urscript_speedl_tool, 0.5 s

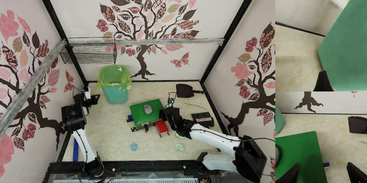R 187 722 450, -6 49 87, 100 1 7, 83. L -338 812 641, 44 28 85, 83 -48 -28, 0. Camera 889, -1 76 64, 100 1 0

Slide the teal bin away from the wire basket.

speedl(in_tool([0.022, -0.113, -0.036, 0.14, -0.11, -0.10]), a=5) # right
rq_move(28) # right
speedl(in_tool([0.023, -0.011, 0.051, -0.32, -0.04, -0.18]), a=5) # left
rq_move(255) # left
